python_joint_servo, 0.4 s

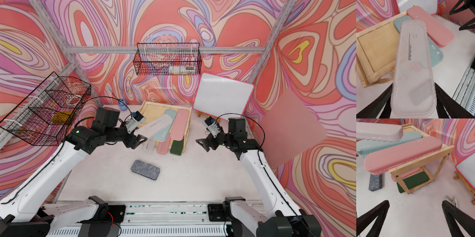R joints 2 67 54 -33 -38 -30, 309 -190 217, 53 63 -56, 75 -66 -2, 93. L joints -25 72 76 -51 17 18, 289 115 265, 46 -55 -70, -76 -65 0, 69. Camera -50 -59 795, 63 0 -77, -1 -100 0
right.servo_j([0.031, 1.174, 0.947, -0.575, -0.657, -0.529])
right.gripper.move(0.093)
left.servo_j([-0.444, 1.265, 1.325, -0.884, 0.300, 0.314])
left.gripper.move(0.069)

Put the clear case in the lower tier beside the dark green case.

right.servo_j([0.087, 1.208, 1.167, -0.967, -0.775, -0.763])
left.servo_j([-0.422, 1.265, 1.396, -1.009, 0.516, 0.543])
left.gripper.move(0.028)
